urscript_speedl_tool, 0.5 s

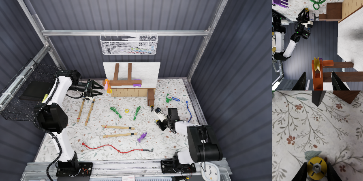R 167 875 424, -38 80 47, 78 1 63, 32. L -216 603 501, 95 31 2, -1 -3 100, 40. Camera 891, 0 77 64, 100 0 0

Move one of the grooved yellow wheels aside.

speedl(in_tool([-0.006, -0.001, 0.008, -0.01, 0.00, -0.01]), a=5) # right
rq_move(255) # right
speedl(in_tool([0.000, 0.000, 0.000, 0.00, 0.00, 0.00]), a=5) # left
rq_move(141) # left
